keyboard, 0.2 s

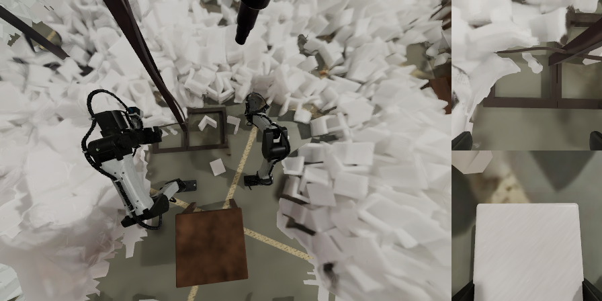R 265 864 394, 45 83 33, 64 -4 -76, 80. L -330 578 184, -3 89 46, 99 -2 11, 94. Camera 894, 4 98 18, 100 -4 0

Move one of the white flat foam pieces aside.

R> a13 r10 s47 q11 x8
